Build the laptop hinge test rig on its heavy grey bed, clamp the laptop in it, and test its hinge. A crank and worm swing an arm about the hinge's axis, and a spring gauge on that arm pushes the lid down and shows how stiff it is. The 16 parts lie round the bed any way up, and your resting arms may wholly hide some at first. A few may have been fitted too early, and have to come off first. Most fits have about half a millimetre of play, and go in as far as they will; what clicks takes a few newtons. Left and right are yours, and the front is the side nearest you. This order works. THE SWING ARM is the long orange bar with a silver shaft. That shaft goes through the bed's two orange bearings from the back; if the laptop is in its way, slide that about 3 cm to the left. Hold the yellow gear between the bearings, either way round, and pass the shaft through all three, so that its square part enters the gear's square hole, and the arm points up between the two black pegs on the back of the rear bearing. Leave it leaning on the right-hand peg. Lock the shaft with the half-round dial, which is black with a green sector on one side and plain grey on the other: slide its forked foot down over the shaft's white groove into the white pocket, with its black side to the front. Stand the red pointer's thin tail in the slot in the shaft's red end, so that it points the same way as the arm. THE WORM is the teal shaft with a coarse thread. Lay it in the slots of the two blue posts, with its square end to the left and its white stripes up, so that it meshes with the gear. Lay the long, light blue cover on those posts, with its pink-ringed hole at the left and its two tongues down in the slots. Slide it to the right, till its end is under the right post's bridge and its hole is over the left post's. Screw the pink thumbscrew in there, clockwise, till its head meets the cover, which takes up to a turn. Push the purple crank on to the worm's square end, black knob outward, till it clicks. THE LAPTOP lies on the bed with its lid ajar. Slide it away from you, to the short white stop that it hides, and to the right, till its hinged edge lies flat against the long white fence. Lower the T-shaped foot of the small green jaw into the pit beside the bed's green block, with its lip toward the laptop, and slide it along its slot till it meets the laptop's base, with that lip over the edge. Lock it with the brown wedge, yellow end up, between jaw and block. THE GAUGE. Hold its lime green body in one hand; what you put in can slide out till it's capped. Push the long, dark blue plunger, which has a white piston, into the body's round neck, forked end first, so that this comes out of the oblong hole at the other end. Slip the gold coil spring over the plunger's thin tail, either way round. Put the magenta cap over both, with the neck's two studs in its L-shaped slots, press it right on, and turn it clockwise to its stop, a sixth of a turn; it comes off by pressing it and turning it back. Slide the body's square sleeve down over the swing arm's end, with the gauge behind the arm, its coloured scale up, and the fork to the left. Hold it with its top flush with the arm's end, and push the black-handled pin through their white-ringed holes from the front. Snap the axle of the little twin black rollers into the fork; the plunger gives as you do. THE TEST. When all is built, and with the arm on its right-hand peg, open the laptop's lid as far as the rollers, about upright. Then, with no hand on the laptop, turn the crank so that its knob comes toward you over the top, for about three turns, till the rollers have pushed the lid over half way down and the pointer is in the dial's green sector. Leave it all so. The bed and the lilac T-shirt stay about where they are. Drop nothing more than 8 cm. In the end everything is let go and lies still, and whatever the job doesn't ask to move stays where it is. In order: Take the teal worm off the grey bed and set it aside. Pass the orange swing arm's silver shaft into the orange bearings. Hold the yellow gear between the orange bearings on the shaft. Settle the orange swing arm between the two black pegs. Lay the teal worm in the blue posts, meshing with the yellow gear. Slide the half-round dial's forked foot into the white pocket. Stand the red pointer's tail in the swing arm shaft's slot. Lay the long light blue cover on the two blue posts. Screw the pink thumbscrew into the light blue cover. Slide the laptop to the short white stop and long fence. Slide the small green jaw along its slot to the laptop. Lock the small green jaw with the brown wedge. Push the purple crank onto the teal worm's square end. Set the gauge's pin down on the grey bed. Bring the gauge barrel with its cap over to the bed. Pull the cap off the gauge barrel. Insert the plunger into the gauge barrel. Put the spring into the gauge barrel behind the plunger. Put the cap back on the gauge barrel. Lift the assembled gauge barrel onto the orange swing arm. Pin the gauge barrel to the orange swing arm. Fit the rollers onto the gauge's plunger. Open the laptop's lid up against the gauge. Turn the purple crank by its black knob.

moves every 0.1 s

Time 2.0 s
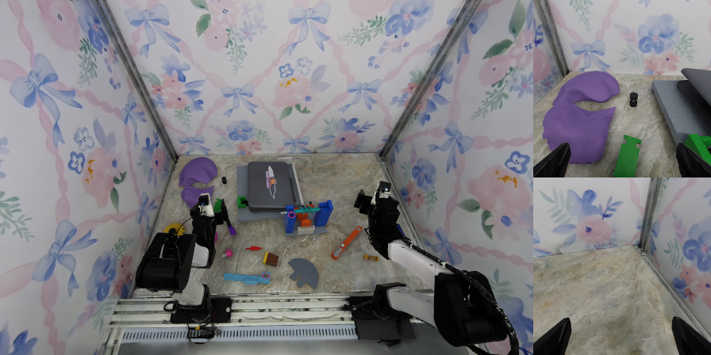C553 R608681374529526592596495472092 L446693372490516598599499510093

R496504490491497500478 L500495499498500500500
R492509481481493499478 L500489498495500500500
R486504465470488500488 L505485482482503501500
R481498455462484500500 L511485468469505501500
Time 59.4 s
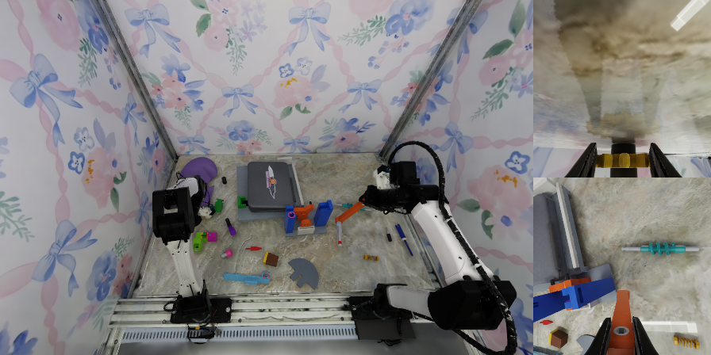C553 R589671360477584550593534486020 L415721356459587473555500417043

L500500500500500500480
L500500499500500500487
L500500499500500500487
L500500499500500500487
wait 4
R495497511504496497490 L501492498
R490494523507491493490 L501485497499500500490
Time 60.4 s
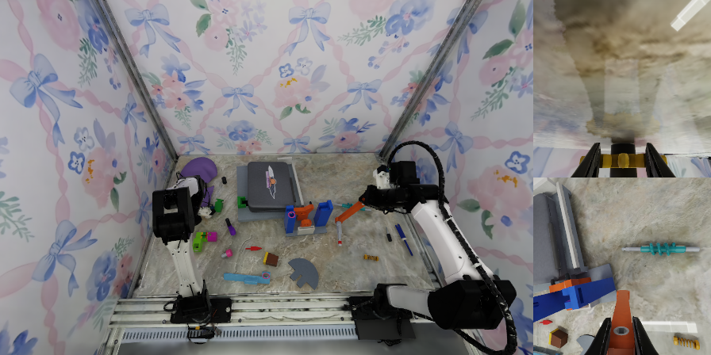C553 R589671361476584549593534488020 L415721356459587473555500417040

R480490542513484487490 L506467497501500501490
R474485558519480483490 L511450498504500503490
R470482570523479479490 L520429499512500506490
R469479577526479478490 L528415499519500508490
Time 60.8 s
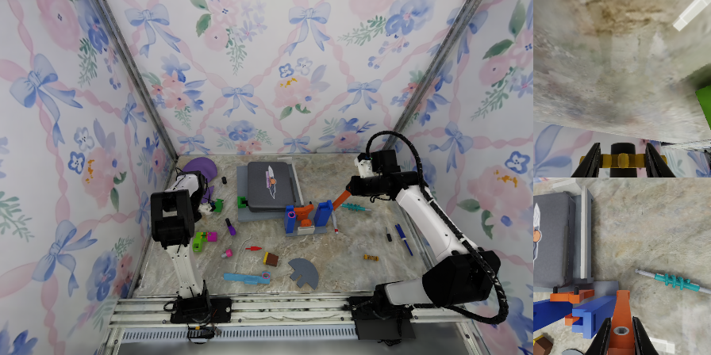C553 R578670375475581553597522513020 L418710356457587478555506417040

R468477579527481477490 L534410497523499509490
R468477579527483478490 L533412495524498508490
R465476577525486481490 L532416494524497506490
R463474576523488484490 L531418494524496505490
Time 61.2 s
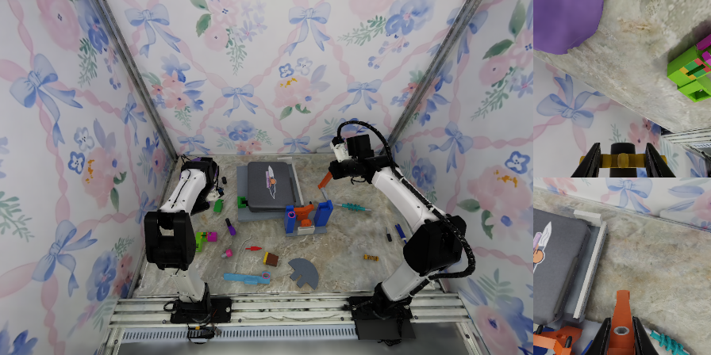C553 R565667397476574563594501535020 L430684358451587501551530420040

R461478558509496496490 L535420494527496503490
R461484539495503506490 L538421495529496501490
R474490509483510515490 L544426494532495498490
R487498485474515520490 L548429496535494495490
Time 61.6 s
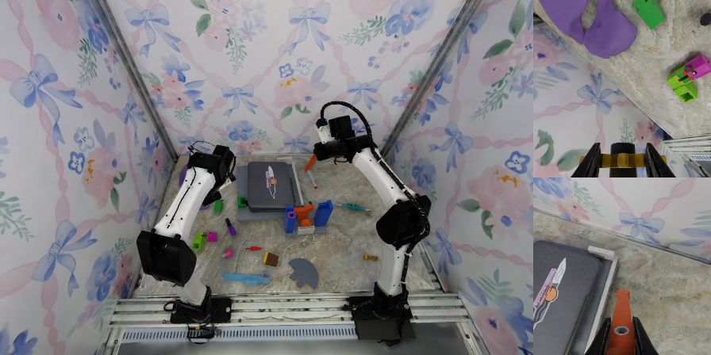C553 R553661412471572563593506536020 L445662359451583526550551430040

R495507472470516520490 L556438496537493490490
R497509473472517519490 L560445497538493486490
R496517477475514515490 L567455498538491480490
R499524480478513511490 L570462500539490475490
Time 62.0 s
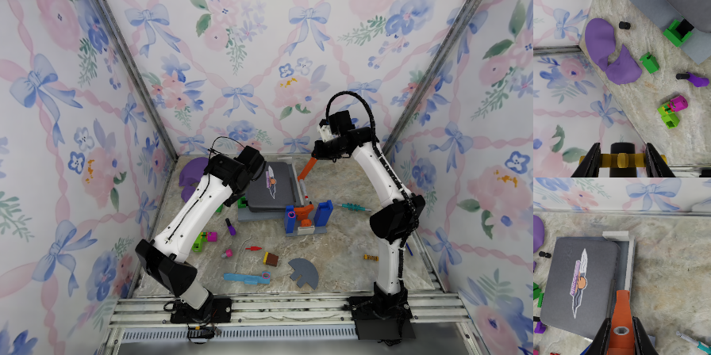C553 R550661405465580549594528520020 L468650358460576551556564448040

R501526487485509507490 L574470503538487470490
R502524494491507504490 L577476506537486465490
R503521497495505502490 L578483507534484463490
R503509500500504502490 L581491508530484462490
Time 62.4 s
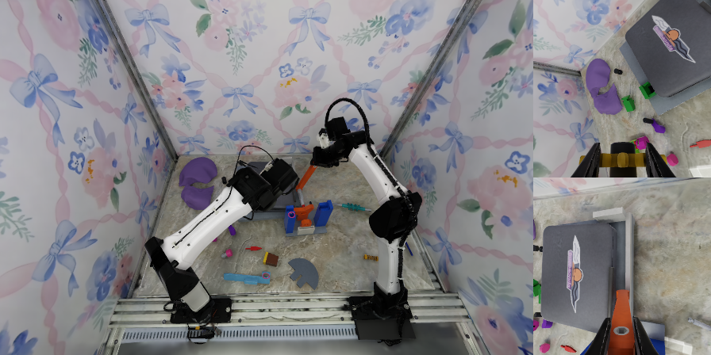C553 R550670403465585540594533511020 L492646356476567570575559470040

R502500499501502502490 L582500509526483463490
R502494500502502502490 L581504508524482463490
R501494500 L579507507522482465490
R502494500 L577509506520482466490
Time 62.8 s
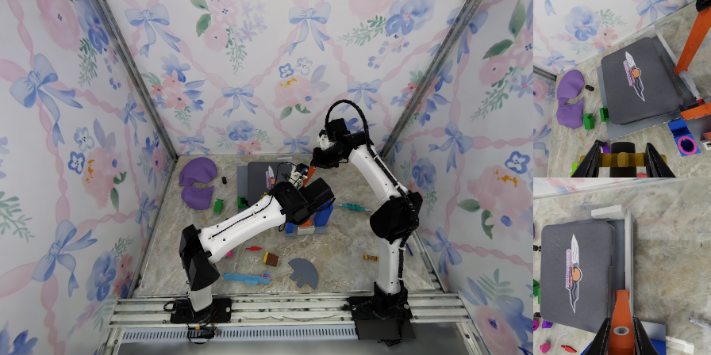C553 R550671402465585540594533511020 L518654357483560578590542488040

R502494500 L570514505518483471490
R502494500 L564518505515484475490
R502494500 L551515504513486480490
R502494499 L530502503511490485490
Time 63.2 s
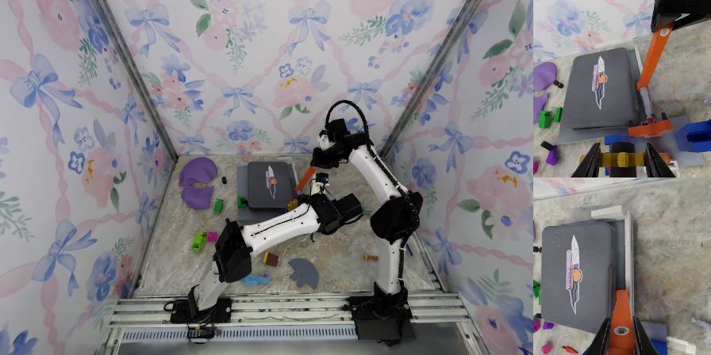C553 R550671403465584540593534510020 L538665358483555582597526503040

R502494500 L511491502509493490490
R502494500 L501485501507495492490
R501495500 L501486502506497494490
R501496500 L501486501505498495490
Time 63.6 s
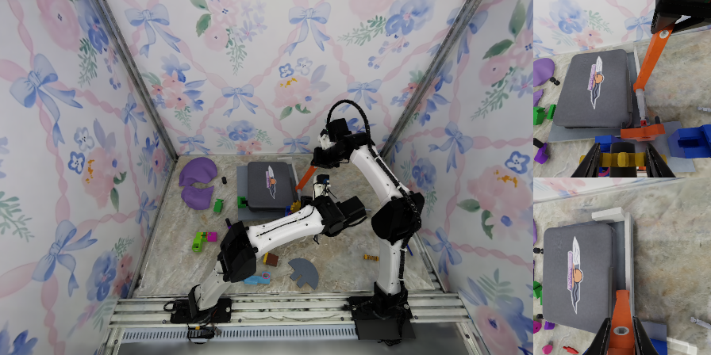C553 R550670402465584542593535510020 L539666358482553583597522507040

L501486501505498496490
L501487501505499496490
L501489501504499497490
L501493500
